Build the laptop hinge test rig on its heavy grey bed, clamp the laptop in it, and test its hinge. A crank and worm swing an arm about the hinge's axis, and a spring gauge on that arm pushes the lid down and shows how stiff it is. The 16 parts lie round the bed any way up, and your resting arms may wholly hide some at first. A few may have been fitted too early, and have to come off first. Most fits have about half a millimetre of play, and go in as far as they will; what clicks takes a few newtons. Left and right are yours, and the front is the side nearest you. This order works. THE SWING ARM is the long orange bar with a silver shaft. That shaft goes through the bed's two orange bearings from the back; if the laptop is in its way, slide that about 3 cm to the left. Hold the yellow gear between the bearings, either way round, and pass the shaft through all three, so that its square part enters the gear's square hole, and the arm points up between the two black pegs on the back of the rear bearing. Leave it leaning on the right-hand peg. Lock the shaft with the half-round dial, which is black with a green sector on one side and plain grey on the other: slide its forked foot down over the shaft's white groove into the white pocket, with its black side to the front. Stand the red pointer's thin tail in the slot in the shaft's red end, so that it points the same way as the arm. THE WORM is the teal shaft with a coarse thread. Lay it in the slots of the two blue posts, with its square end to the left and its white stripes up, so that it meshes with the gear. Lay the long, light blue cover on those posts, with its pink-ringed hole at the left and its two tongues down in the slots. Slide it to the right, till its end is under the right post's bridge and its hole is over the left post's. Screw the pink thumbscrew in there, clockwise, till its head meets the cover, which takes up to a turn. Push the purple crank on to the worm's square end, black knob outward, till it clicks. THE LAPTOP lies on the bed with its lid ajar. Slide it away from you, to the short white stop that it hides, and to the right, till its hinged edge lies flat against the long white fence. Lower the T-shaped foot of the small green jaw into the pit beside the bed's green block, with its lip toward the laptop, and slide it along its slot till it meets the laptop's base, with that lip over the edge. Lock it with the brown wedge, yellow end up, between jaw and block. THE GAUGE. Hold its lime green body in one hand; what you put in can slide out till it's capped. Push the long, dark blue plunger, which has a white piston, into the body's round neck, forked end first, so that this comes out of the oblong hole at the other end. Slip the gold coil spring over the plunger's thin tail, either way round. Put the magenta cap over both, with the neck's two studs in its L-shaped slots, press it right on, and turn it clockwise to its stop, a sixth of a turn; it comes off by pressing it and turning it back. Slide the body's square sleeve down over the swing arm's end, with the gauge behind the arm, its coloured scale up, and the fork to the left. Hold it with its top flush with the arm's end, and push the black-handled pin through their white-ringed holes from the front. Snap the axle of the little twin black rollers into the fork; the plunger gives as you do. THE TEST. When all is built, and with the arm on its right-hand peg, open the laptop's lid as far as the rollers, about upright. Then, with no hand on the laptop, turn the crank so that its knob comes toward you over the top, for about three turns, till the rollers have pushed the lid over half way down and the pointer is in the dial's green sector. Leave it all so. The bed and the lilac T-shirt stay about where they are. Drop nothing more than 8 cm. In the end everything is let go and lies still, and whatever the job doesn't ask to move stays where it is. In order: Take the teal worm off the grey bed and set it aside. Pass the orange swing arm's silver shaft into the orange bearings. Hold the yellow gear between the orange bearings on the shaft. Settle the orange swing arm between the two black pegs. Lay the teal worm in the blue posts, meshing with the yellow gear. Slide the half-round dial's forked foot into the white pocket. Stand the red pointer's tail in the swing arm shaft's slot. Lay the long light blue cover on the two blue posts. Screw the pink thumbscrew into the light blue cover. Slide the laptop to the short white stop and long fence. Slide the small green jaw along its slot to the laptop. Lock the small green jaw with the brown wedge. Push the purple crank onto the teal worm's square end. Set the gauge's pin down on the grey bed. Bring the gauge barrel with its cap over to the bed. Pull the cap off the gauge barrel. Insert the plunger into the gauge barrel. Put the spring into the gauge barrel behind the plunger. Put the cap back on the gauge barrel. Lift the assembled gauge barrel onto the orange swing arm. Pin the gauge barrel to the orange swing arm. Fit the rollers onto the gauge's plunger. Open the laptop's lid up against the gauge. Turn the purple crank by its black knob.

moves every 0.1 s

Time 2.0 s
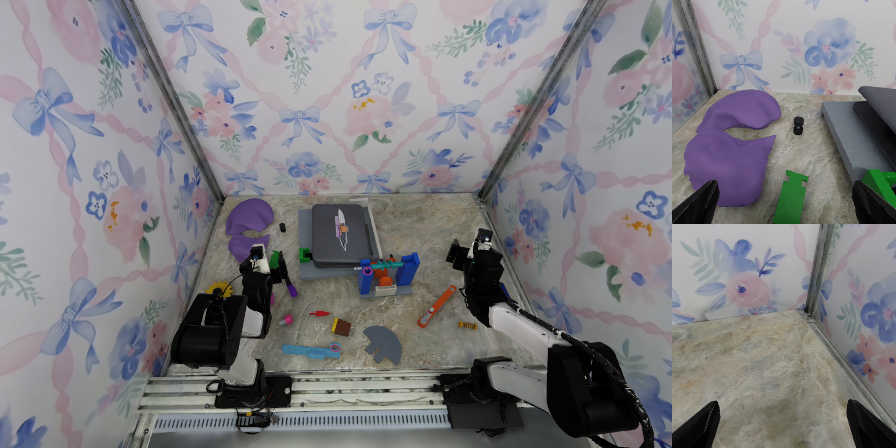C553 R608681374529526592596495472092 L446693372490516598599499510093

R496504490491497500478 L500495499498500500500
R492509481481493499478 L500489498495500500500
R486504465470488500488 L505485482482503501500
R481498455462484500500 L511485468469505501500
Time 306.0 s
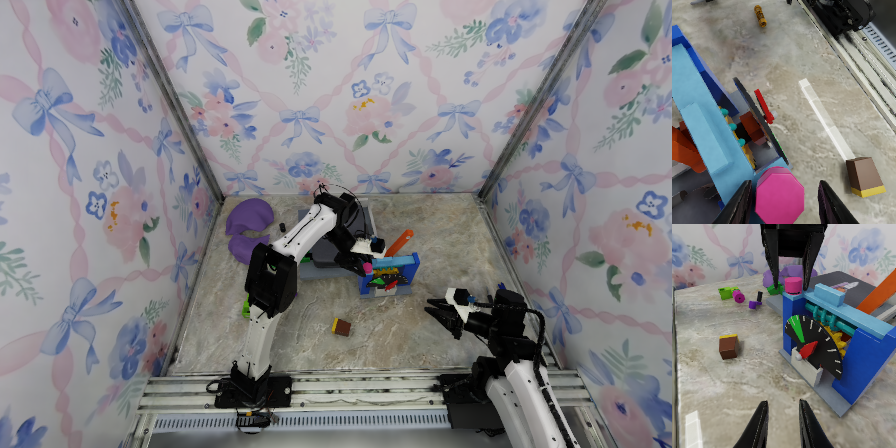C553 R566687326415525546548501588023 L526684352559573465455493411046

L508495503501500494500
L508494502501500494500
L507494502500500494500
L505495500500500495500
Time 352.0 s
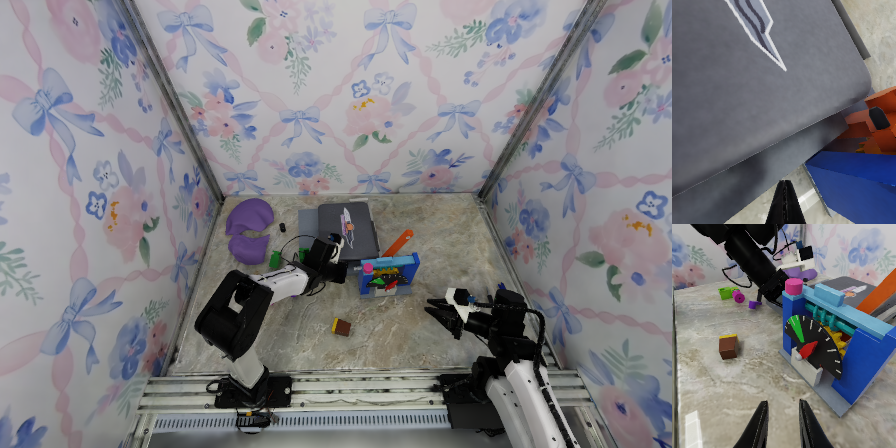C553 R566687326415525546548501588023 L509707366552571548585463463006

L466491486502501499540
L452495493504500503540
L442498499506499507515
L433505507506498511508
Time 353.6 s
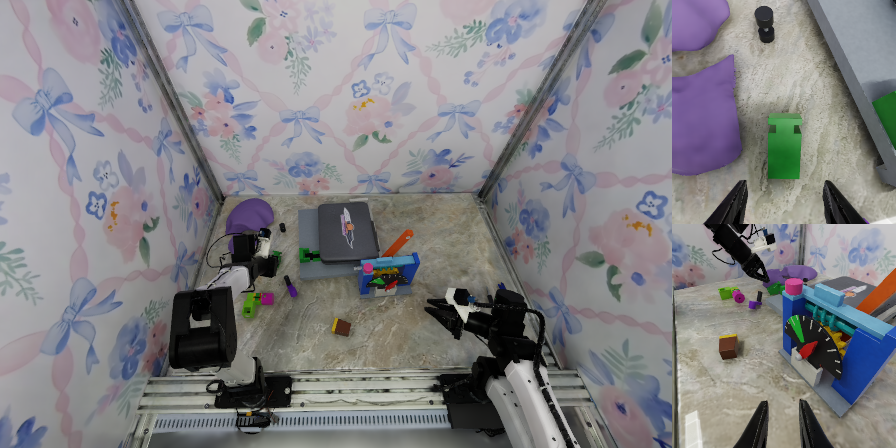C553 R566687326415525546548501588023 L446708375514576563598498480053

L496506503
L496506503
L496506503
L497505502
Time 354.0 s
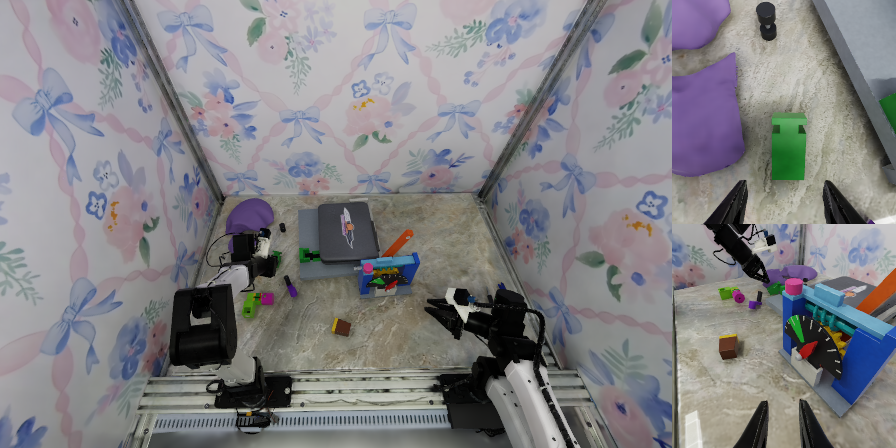C553 R566687326415525546548501588023 L445709375513577562598499480053

L499502501
hold
hold
hold
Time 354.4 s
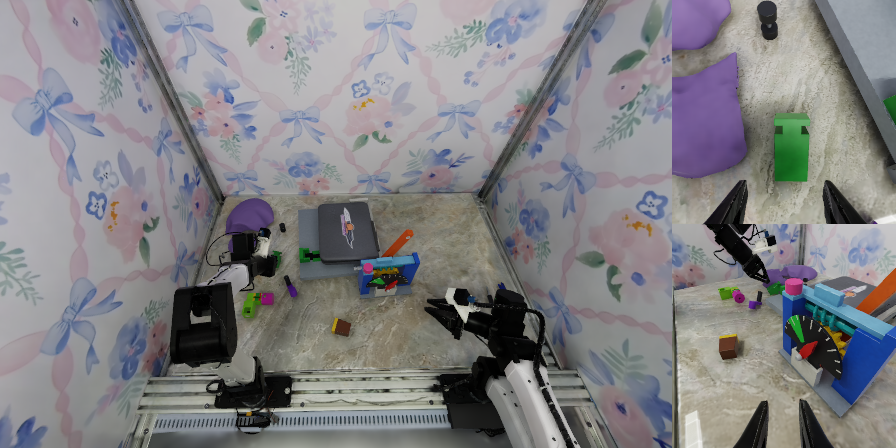C553 R566687326415525546548501588023 L445710375513577562598500479053

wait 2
L503506503
L505511506
L506517510500501500500
L506516513
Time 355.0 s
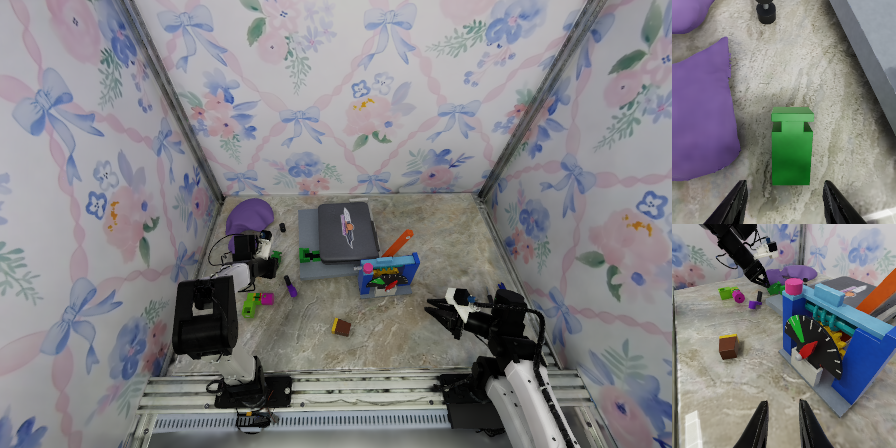C553 R566687326415525546548501588023 L445715376514580559598498479053

L506512515503500500500
L505505514504500500500
L503501514505500501500
L503501513505499501500
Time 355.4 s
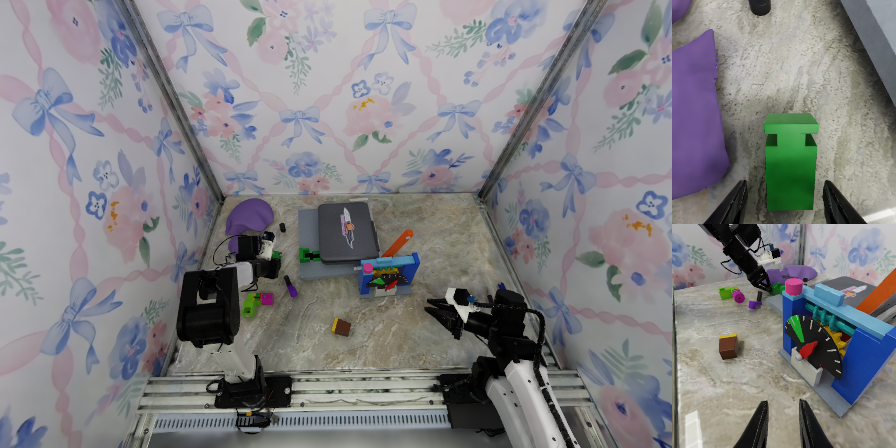C553 R566687326415525546548501588023 L446719378515579559598498478053

L503503512504499501500
L503504510503499500500
L502502509503499500500
L502502509503499501500
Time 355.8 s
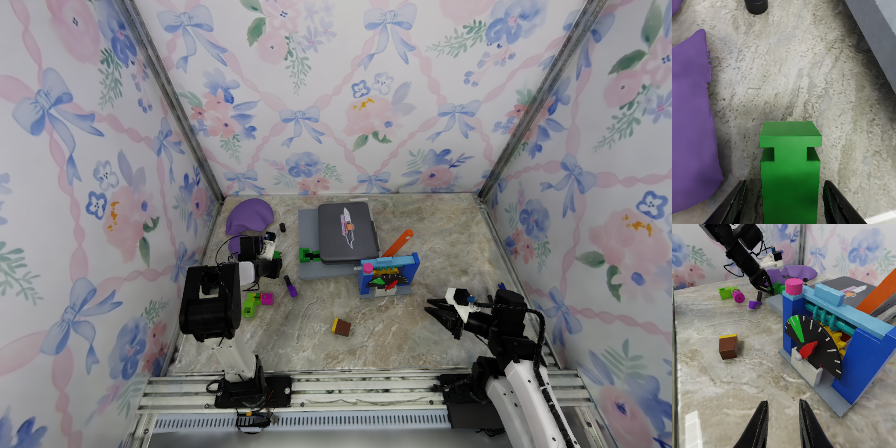C553 R566687326415525546548501588023 L447721379515579559597498477053

L502502509503499501500
L502501508
L502500507
L501497506503499500500
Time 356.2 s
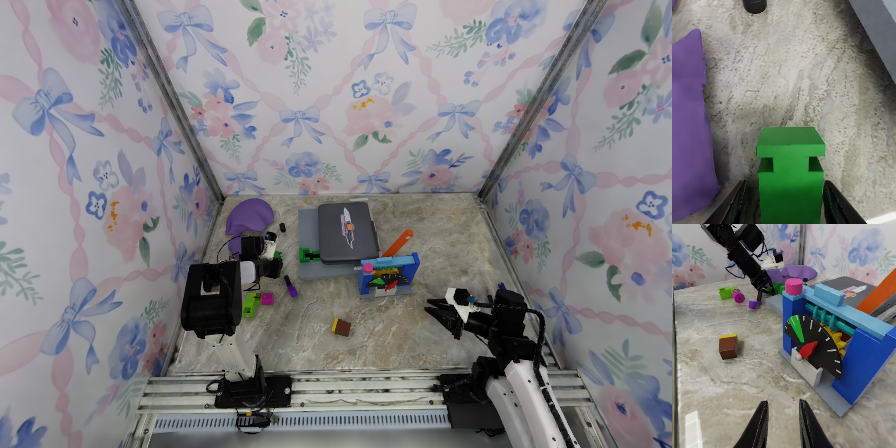C553 R566687326415525546548501588023 L447722380515579559597498477053

L501497506503499500500
L501497505
L501498504
L501498503
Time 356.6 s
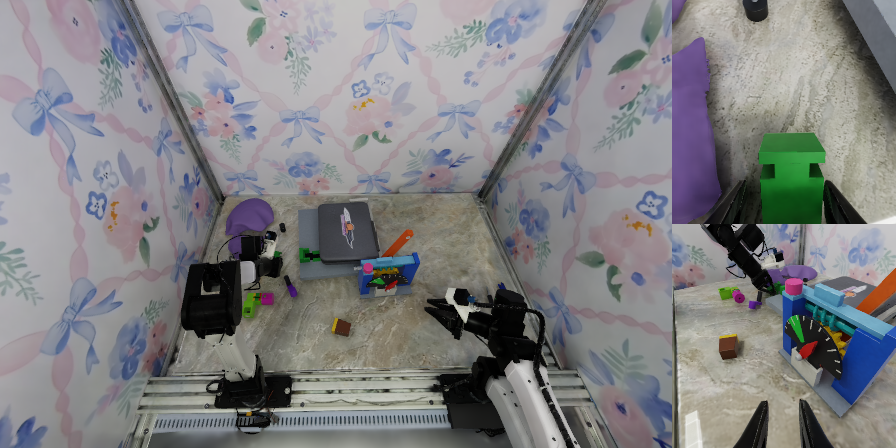C553 R566687326415525546548501588023 L447722381515578561597499477053

L501499502
hold
hold
L499502499
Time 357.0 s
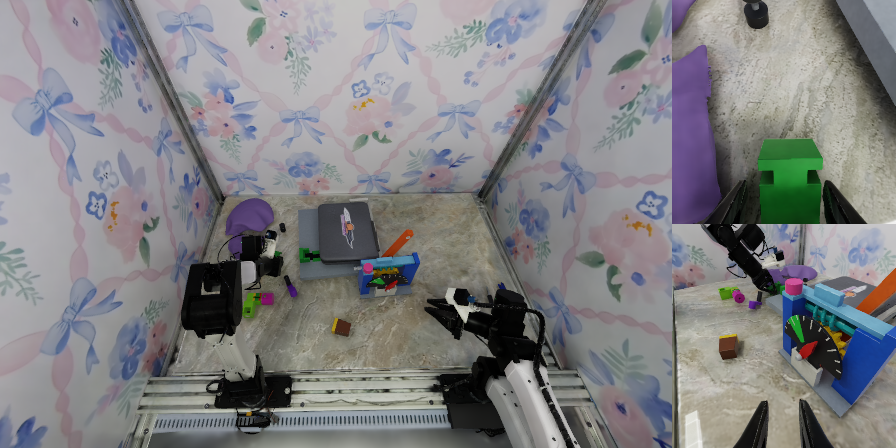C553 R566687326415525546548501588023 L447721382515577562597499478053

L499502499
L500502498
L500501498
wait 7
L500501499499500500464
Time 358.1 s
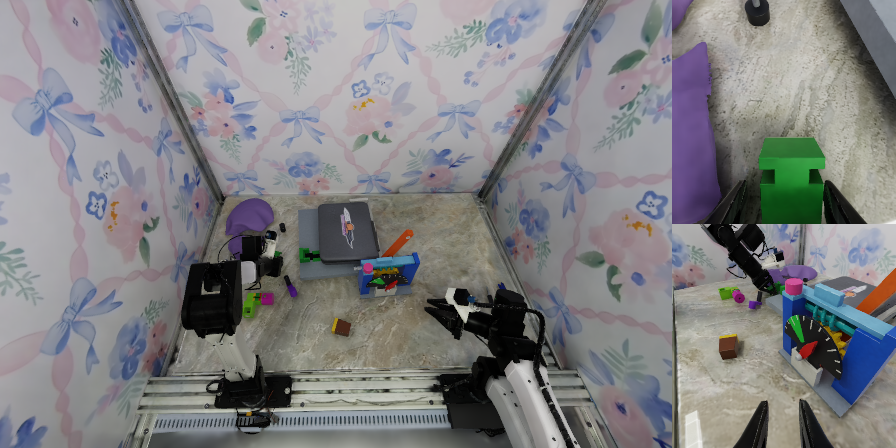C553 R566687326415525546548501588023 L447722382515577562598499478045

L500500499499500500464
L500500500500500500480
L500500500500500500488
L500500500500500500488
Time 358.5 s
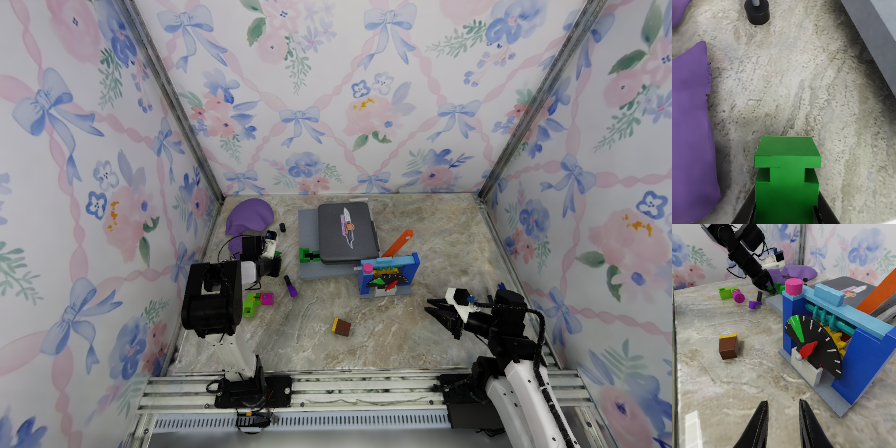C553 R566687326415525546548501588023 L447722382515578561598499478030

L500500500500500500488
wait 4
L500492498499500501490
L500484496498500501490
L498479487490508509490
L495474480484516518490
L493474479481525524490
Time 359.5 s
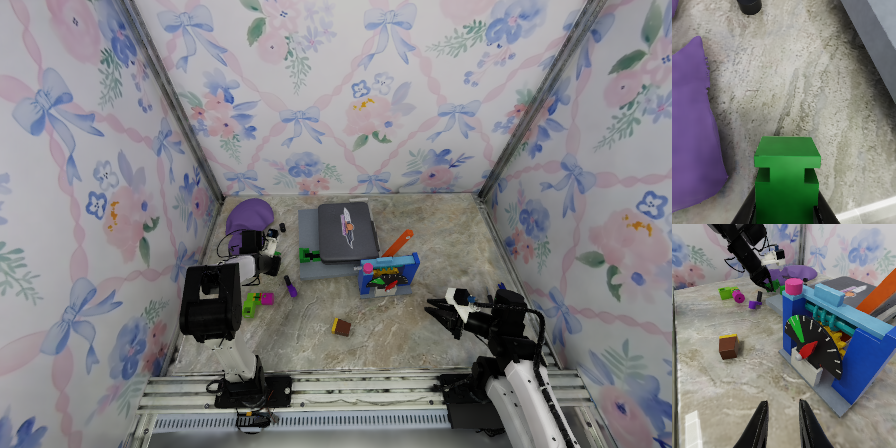C553 R566687326415525546548501588023 L447717379512584553596504471030

L492480474478531527490
L491491467474535527490
L490496463471537526490
L490501462469538524490
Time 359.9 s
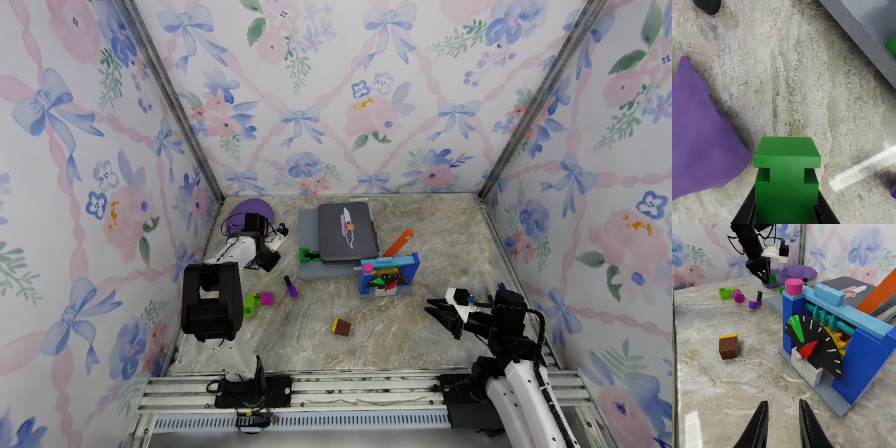C553 R566687326415525546548501588023 L445711376503594533579518441030

L490503462468538522490
L491503466470537518490
L492502470472535516490
L493509474476529512490
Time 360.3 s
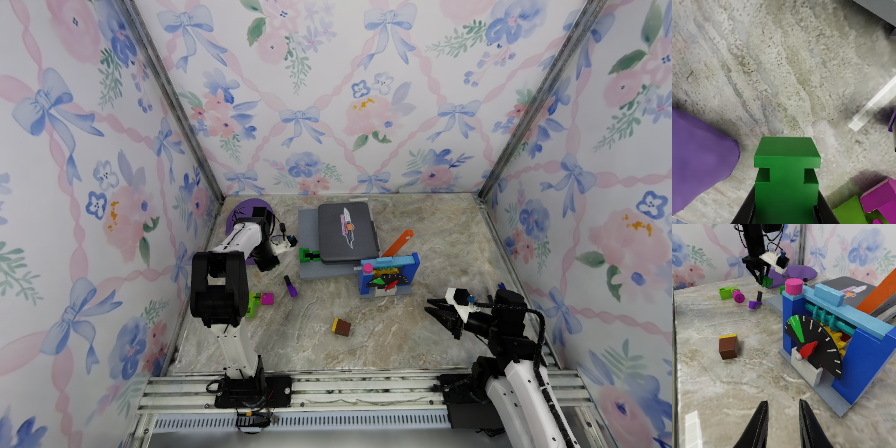C553 R566687326415525546548501588023 L444712371494599510552512415030

L494517475478523509490
L495520478484515505490
L495518484489509503490
L497510489493505502490
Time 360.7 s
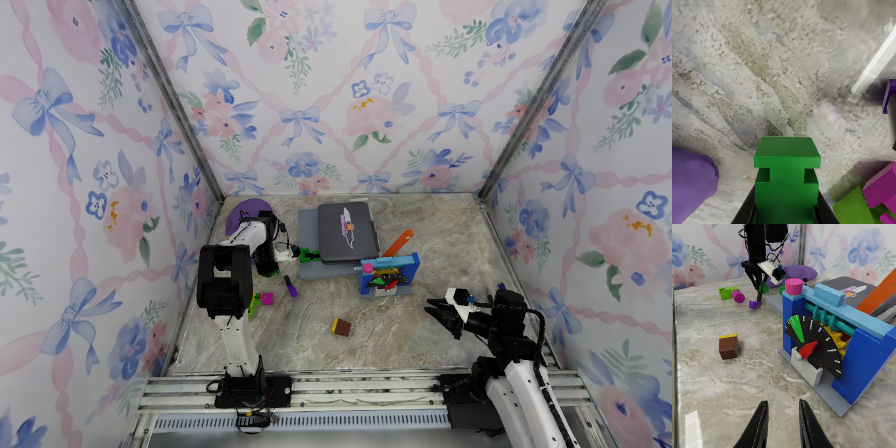C553 R566687326415525546548501588023 L443717368490599500539504408030

L498506490494503501490
L498505490494502501490
L498505490495502501490
L499504491495502501490
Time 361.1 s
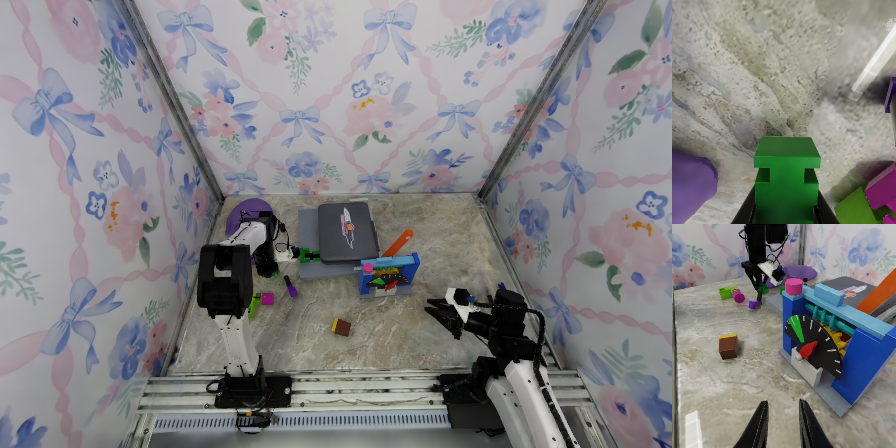C553 R566687326415525546548501588023 L443717367489599499538503407030

L499504490495502501490
L499504491495501501490
L499503491495501500490
L500502493496501500490
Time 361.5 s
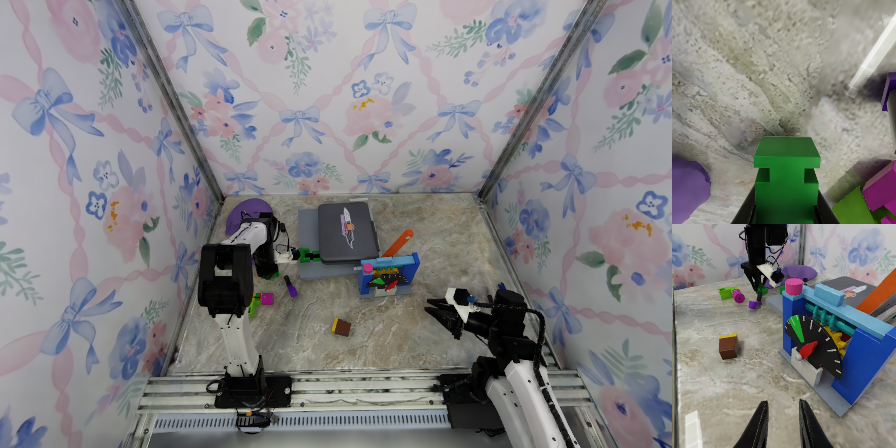C553 R566687326415525546548501588023 L443718366489599496537501407030

L500500495
L500499498
hold
hold
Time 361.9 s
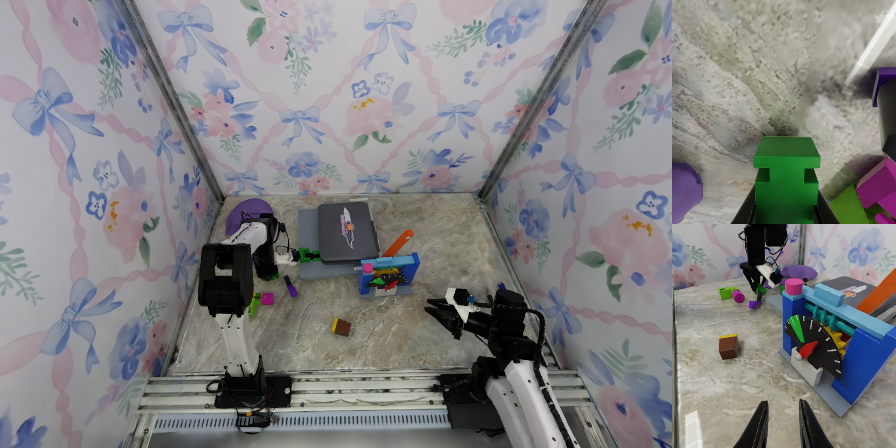C553 R566687326415525546548501588023 L443718365489599494536499407030

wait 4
L500500501
L500501501
L500503502501499500490
L500504502
L499506502
L499508502502499500490
L499508502
L499508502
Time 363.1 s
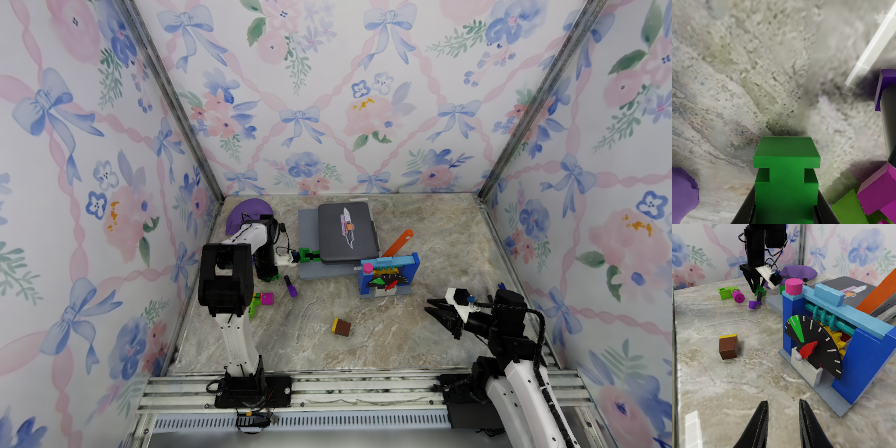C553 R566687326415525546548501588023 L443720365489599494536499407030

L499506503
L499506503
L499505502
L499505502
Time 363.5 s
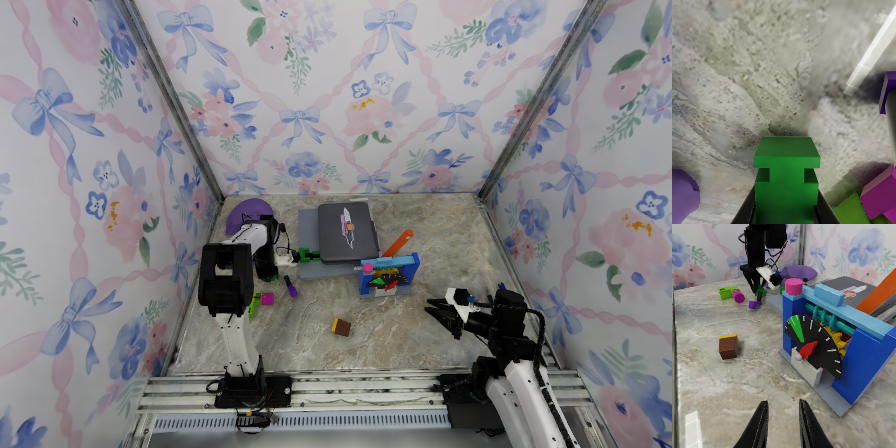C553 R566687326415525546548501588023 L443720365489599495536499407030

L499505502
L499505502
L499505502
L500500500500500500490
hold
L500499500
hold
L500499500500500500514
L500499500500500500514
L500499500500500500511
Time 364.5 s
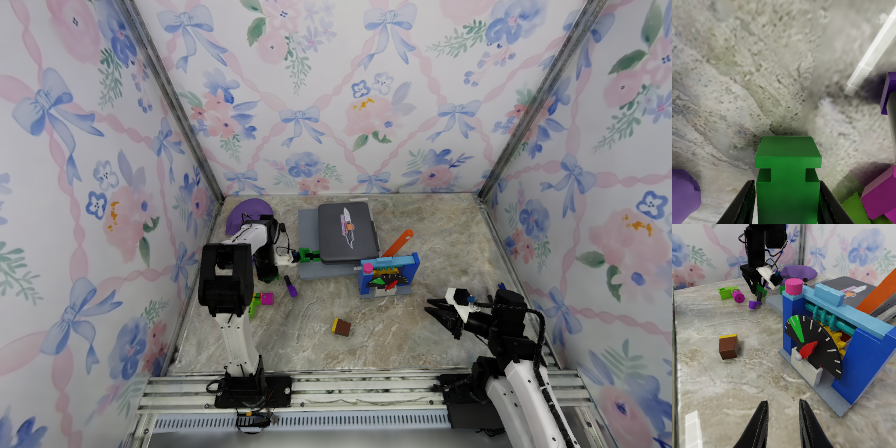C553 R566687326415525546548501588023 L443720365489599495536500407042

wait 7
L500498499
L500497499
L500494499
L500492499
L500489500
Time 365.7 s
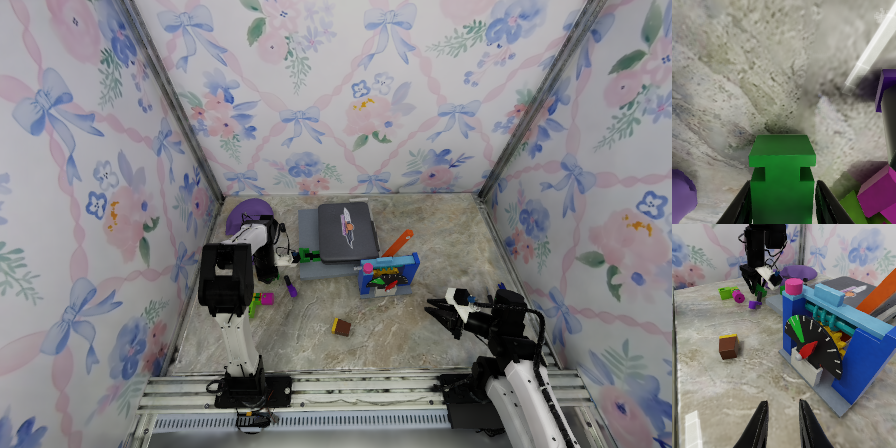C553 R566687326415525546548501588023 L443720364489599494536498407042

L501486501
L501484503
L501483503
L501481503
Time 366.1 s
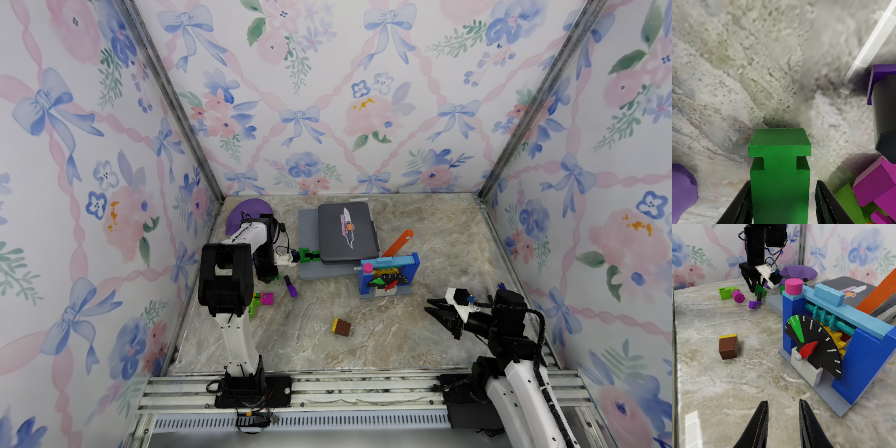C553 R566687326415525546548501588023 L443718364489599493536497407042

L502480503
L502479503
L502478503503499500500
L501477503503497499511
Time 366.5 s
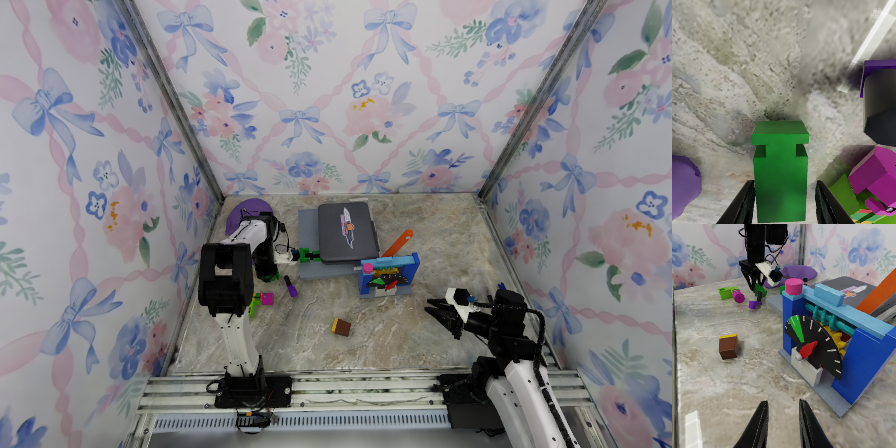C553 R566687326415525546548501588023 L443716364489599491536496407045

L500477503504495499511
L501477503504493499506
L501478503504492498500
L502479503504491498500
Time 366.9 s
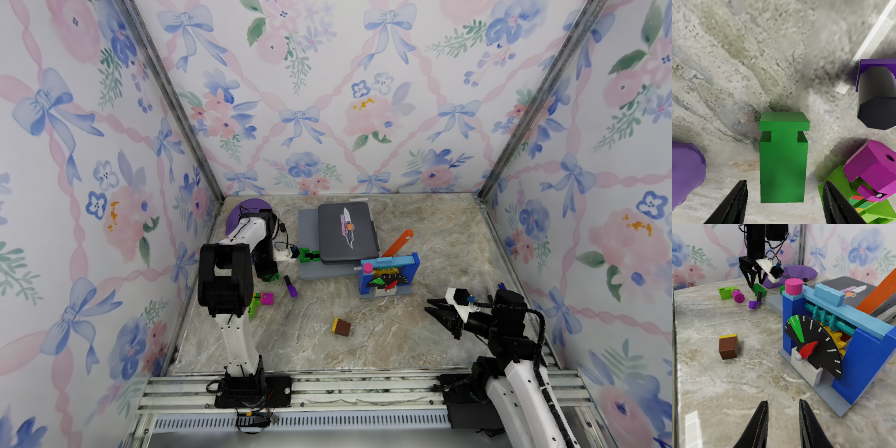C553 R566687326415525546548501588023 L443713365488599491540497408053

L502481502504491497500
L503482501504489496500
L503481502505488496500
L502480503506482495500
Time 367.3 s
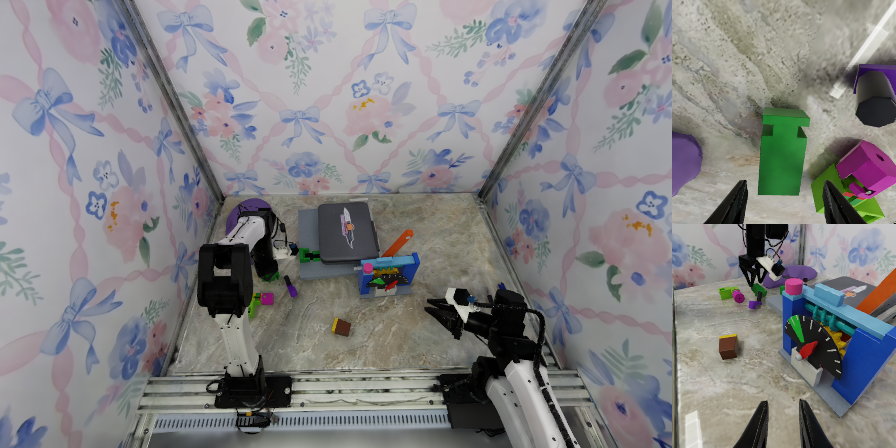C553 R566687326415525546548501588023 L443712364490599490547496412053

L502479503506478494500
L501480503506469493500
L502482503505462492500
L502483503504455490500
